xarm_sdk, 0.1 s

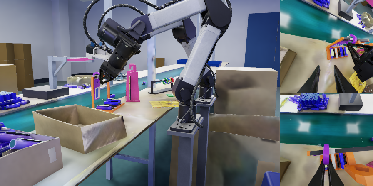R 378 168 145, 72 8 -69, 8 -100 -3, 10. L 303 267 153, 66 -25 -70, 5 -93 37, 36. Camera -165 1025 258, 39 -90 -18, -92 -39 0
right.set_servo_cartesian([378.2, 167.9, 145.1, -177.5, -46.1, 2.7])
right.set_gripper_position(88)
left.set_servo_cartesian([302.6, 266.5, 152.6, 152.1, -37.1, 20.7])
left.set_gripper_position(328)

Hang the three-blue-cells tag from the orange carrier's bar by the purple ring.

right.set_servo_cartesian([381.0, 167.0, 136.0, -178.0, -45.8, 2.6])
right.set_gripper_position(0)
left.set_servo_cartesian([302.5, 266.2, 152.5, 152.0, -37.0, 20.6])
left.set_gripper_position(330)
